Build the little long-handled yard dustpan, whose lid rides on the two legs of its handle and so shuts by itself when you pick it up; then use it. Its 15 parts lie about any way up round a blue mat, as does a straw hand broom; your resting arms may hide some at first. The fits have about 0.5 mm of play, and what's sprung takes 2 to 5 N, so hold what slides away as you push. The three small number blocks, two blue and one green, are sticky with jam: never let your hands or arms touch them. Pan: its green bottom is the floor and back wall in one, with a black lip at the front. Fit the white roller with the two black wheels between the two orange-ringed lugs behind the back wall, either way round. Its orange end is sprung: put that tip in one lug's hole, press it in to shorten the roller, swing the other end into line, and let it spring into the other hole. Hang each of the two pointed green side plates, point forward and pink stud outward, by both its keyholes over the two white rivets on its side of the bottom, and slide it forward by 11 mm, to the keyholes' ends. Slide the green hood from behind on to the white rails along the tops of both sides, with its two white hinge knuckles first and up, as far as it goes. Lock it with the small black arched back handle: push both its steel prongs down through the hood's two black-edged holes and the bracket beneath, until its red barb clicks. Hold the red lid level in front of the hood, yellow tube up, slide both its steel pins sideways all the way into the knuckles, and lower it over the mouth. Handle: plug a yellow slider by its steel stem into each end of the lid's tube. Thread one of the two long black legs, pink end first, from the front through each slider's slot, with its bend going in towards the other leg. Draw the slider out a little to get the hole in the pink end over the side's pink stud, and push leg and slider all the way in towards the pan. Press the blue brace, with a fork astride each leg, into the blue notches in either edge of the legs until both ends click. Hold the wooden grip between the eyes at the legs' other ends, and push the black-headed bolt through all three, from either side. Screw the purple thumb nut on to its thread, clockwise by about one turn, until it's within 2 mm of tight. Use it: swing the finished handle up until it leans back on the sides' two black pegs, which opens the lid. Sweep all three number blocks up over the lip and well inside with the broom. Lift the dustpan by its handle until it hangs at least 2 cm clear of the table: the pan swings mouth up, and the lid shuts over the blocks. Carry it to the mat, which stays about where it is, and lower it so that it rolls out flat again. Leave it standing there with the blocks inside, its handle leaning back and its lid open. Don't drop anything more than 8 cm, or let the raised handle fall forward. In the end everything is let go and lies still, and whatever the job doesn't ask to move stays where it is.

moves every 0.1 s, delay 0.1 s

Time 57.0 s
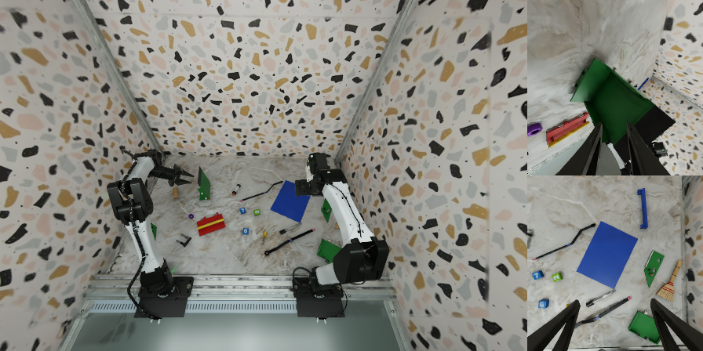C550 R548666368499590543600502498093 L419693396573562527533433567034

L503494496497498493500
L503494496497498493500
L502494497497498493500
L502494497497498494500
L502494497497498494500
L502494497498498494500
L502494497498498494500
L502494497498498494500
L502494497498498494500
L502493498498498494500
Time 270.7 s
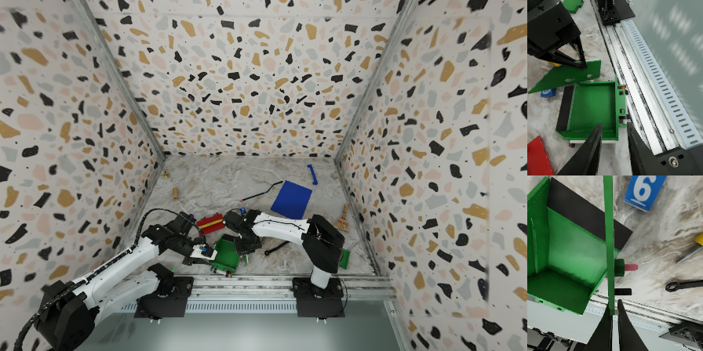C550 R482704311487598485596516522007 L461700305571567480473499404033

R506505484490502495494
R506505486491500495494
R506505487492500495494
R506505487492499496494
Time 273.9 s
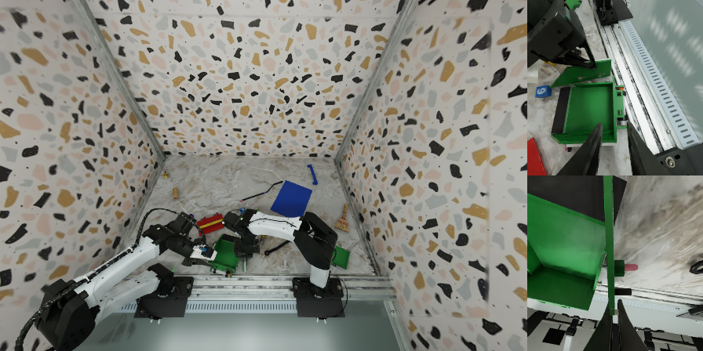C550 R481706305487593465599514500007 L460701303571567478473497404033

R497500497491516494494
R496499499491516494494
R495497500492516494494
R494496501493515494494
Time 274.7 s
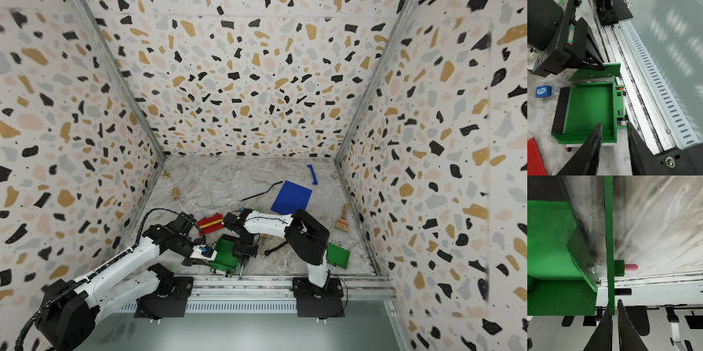C550 R479708302486586451597500474007 L460701303571567478473497404033

R497494504499505499494
R498495504499504499494
R498495504499504499494
R498495504499504500494
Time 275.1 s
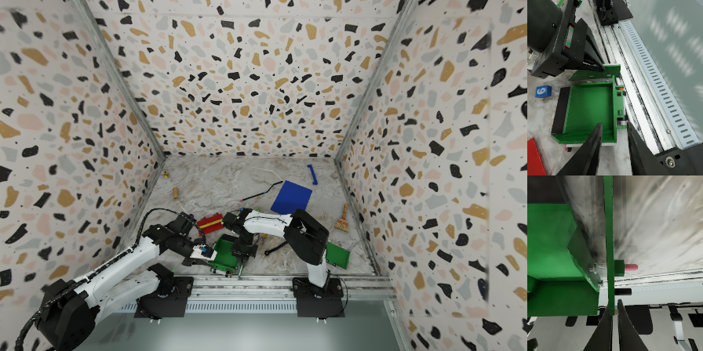C550 R479708302486586451596499472007 L460701303571567478473497404033

R498495504499503500494
R499495504499503500494
R499495504499503500494
R499495504499503500494
R499495504500503500494
R499495504500503500494
R499495503
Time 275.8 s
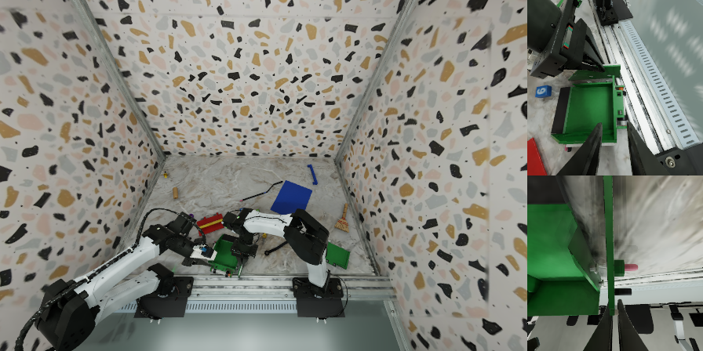C550 R479708302486586450596499471007 L460701303571567478473497404033

R499495503
R499495503
R499495503
R499495503
R499495503
R499495503
R499495503
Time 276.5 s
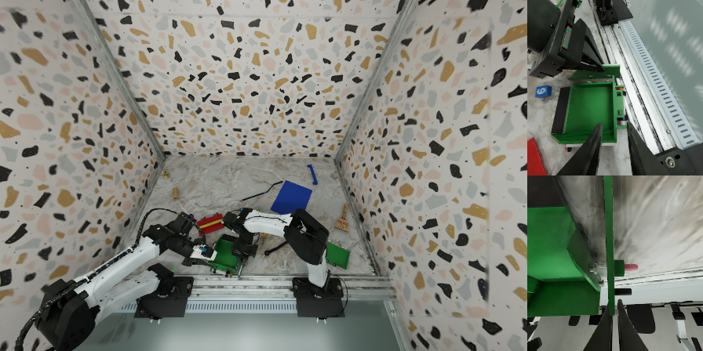C550 R479708303485585450595498469007 L460701303571567478473497404033

R498496502
R498496501
R498497501
R498497501
R498497501
R498497501
R498497501
R499497501
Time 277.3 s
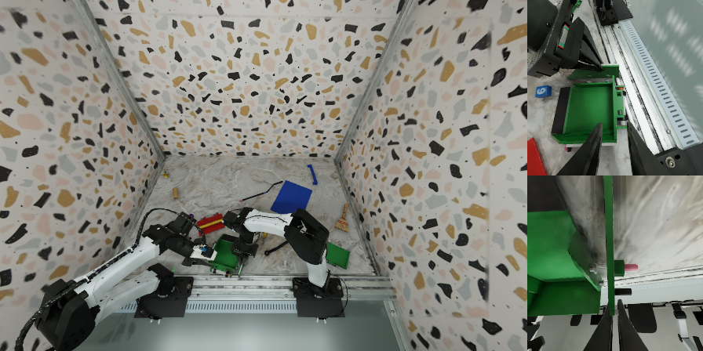C550 R479707303485585450595498468007 L460701303571567478473497404033

R499498500
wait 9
L503505498500499501500
L507509496500498501500
L510512495500497501500
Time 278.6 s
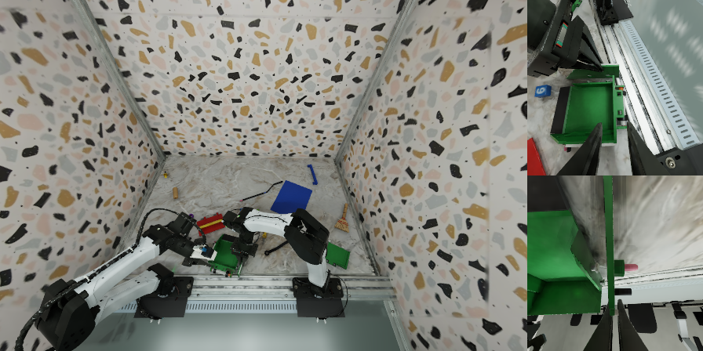C550 R479707303485586450595498468007 L461702303571566477473496404033

L512512497501496501500
L512510503502495500500
L513509506503495500500
L513508508503496500500
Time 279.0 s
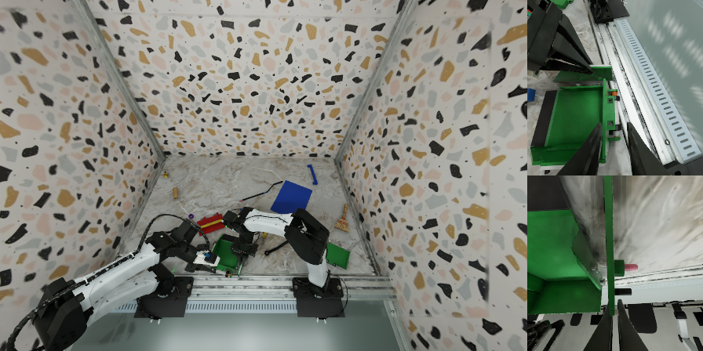C550 R479707303485586451595498468007 L463706299571566476473494404033

L512507508504497500500
L510506508504497501500
L509506507504497501500
L509506507504497500500
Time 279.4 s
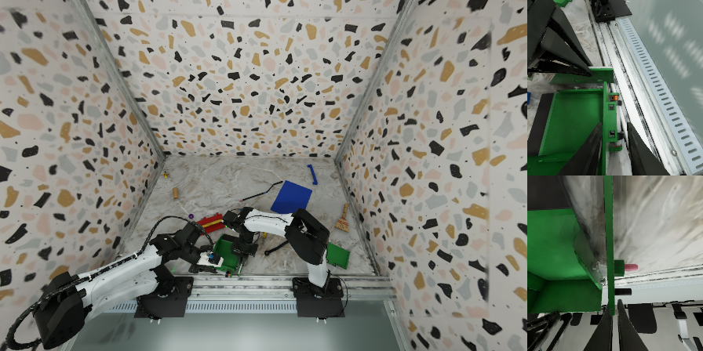C550 R479707303485586451595499468007 L466708299571566476473494404033

L510506507503497500500
L508505507503497500500
L507502508504497500500
L505500508504497500500
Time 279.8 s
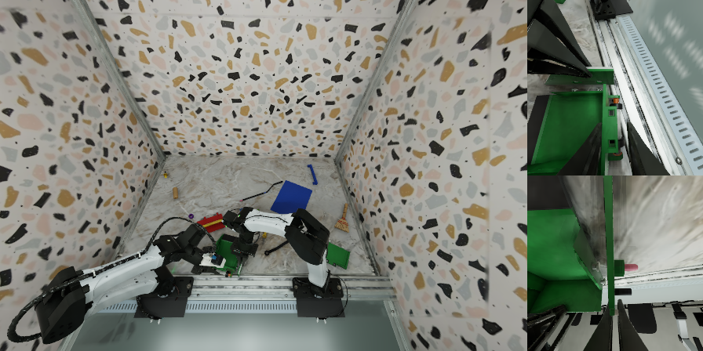C550 R479707303485586451595499468007 L468710298571566476474493404033

L504499507504498500500
L503499506504498500500
L503499506504499500500
L503499506504499500500
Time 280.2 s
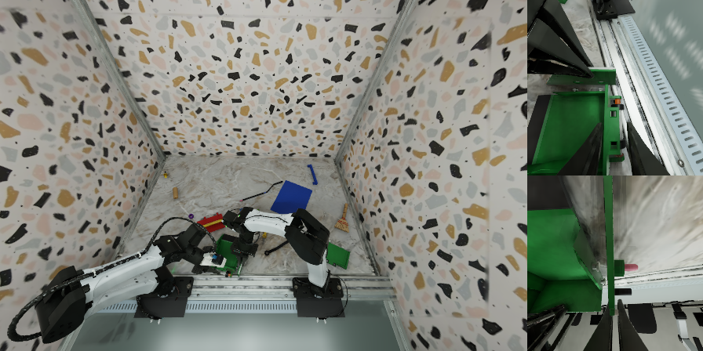C550 R479707303485586451595499468007 L468710299572566477475494403033

L503500506504499500500
L503499506504499500500
L503499506504499500500
L503499506504499500500
L503499506504499500500
L503499506504499500500
L503499506504499500500
L503499506504499500500
L502499505503499500500
L502499504
L501499503
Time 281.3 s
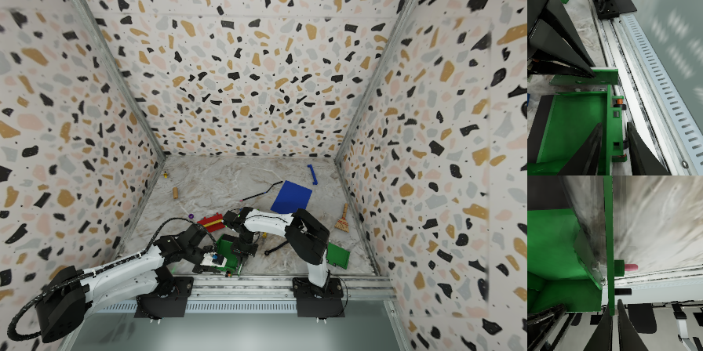C550 R479707303485586451595499468007 L468710300571567479475496403033

L501499502
L501499501
L501499501
L501499501
hold
L501499501
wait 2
L501499501501500500467
L501499501501500500467
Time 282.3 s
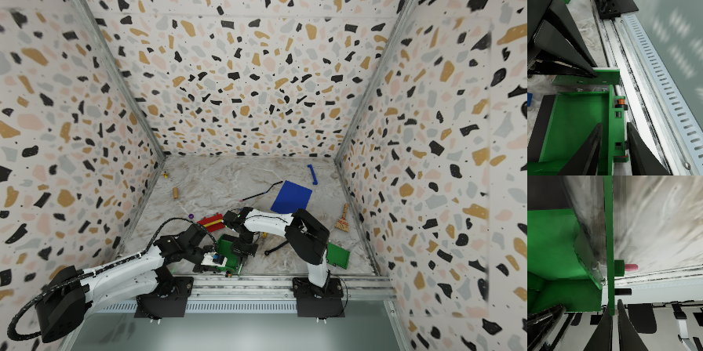C550 R479707303485586451595499468007 L469710300572567480476496403033

L500499501501500500483
L500499501501500500483
L500499501501500500483
hold
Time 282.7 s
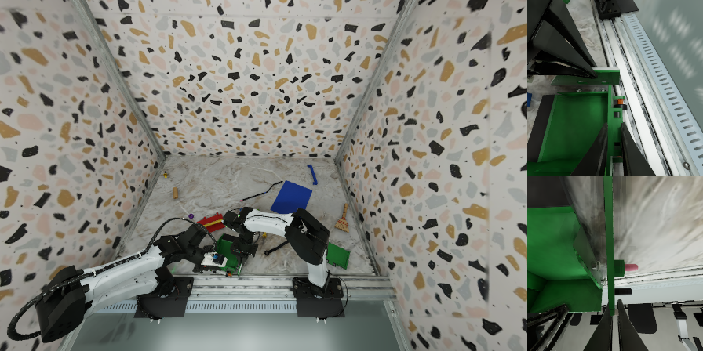C550 R479707303485586451595499468007 L469710300572567480476496403018

R498501501500499500494 L500500500
R496503502500498501494 L499501500500500500490
R494504503501497501494 L499501499499500501490
R494505503 L499502499
R495506502
R496508502
